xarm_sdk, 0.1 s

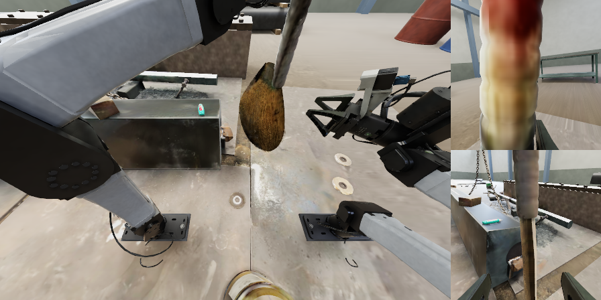R 260 -183 393, 65 76 1, 76 -65 5, 69. L 323 -97 659, 39 -87 30, -89 -44 -9, 25. Camera -47 69 602, 60 0 -80, 0 -100 0
right.set_servo_cartesian([259.7, -183.0, 392.8, 73.8, -87.2, 155.8])
right.set_gripper_position(637)
left.set_servo_cartesian([322.5, -96.7, 659.4, -17.6, -71.9, 132.9])
left.set_gripper_position(227)

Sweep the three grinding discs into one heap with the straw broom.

right.set_servo_cartesian([259.8, -184.0, 381.9, 90.9, -89.7, 139.4])
right.set_gripper_position(646)
left.set_servo_cartesian([321.6, -95.6, 661.6, -17.6, -71.8, 132.9])
left.set_gripper_position(0)
